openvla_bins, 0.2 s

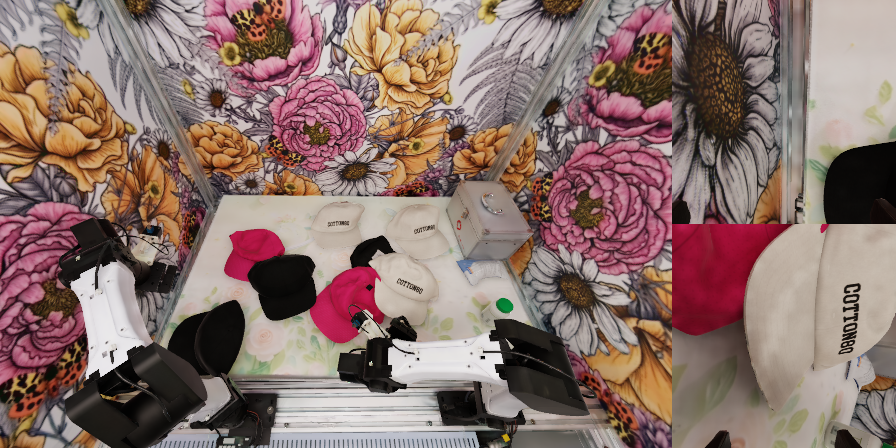R 166 278 690, 35 -18 92, 44 -84 -33, 55. L -469 134 645, -32 28 90, 94 20 27, 92. Camera 795, 0 -64 -76

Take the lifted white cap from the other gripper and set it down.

128 128 128 128 128 128 152 128 128 128 128 128 128 255
